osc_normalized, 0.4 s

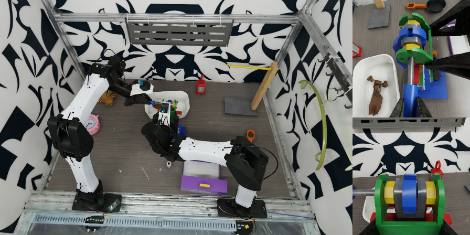R 325 14 238, 98 -10 -18, -10 -99 0, 59. L 362 99 267, 3 -77 -64, -98 12 -19, 15. Camera -169 -36 925, 56 2 -82, 4 -100 0

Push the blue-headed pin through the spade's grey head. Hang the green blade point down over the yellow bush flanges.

[0.000, 0.000, 0.000, 0.000, 0.000, 0.000, 0.59, -0.016, -0.098, -0.003, -0.001, -0.004, 0.002, 1.00]
